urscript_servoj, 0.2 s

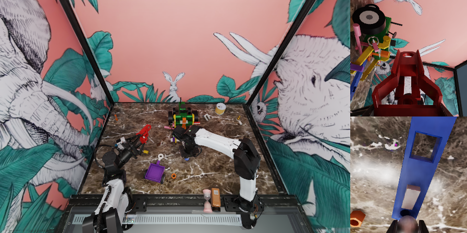R joints 51 113 90 -68 1 36, 235 -19 79, -1 -1 -100, 25 -97 1, 21. L joints 16 47 7 44 52 -106, 272 243 203, 81 -59 2, 12 21 97, 60. Camera -118 71 880, 63 -2 -77, 0 -100 2
servoj([0.8876, 1.9670, 1.5781, -1.1893, 0.0114, 0.6258]) # right
rq_move(196) # right
servoj([0.2758, 0.8287, 0.1135, 0.7642, 0.9041, -1.8415]) # left
rq_move(89) # left

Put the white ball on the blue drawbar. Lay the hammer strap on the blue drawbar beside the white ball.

servoj([0.8881, 1.9735, 1.5793, -1.1689, 0.0121, 0.6204]) # right
rq_move(254) # right
rq_move(204) # left
